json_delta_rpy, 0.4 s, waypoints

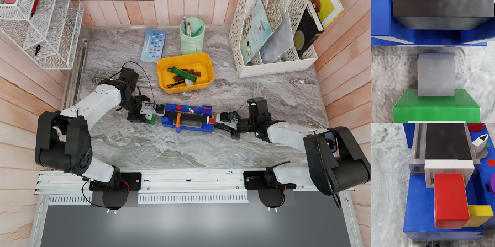R 214 -106 28, 13 84 -53, 99 -14 1, 0. L 265 183 35, -4 -33 -94, -99 13 0, 56. Camera -18 20 808, 30 1 -95, -1 -100 -1

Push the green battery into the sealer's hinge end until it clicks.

{"right": {"position": {"x": -1.5, "y": -0.3, "z": -0.7}, "rotation": {"roll": -0.1, "pitch": 0.4, "yaw": 0.1}}, "left": {"position": {"x": 0.0, "y": 1.0, "z": -0.5}, "rotation": {"roll": 0.4, "pitch": 0.0, "yaw": 0.0}, "grip": 0.49}}
